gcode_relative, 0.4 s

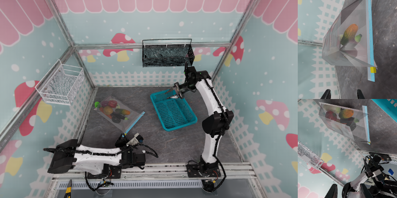R 372 -90 294, -2 84 -55, -67 -41 -61, 29. L 171 185 143, 91 19 -36, -27 -37 -89, 31. Camera -132 34 876, 63 -1 -77, -1 -100 0

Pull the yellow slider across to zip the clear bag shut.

T1 G91 G1 X0.0 Y0.0 Z0.0 A0.0 B0.0 C0.0 S29.1
T2 G91 G1 X-0.1 Y-5.6 Z3.4 A-1.3 B-0.3 C-0.5 S31.2
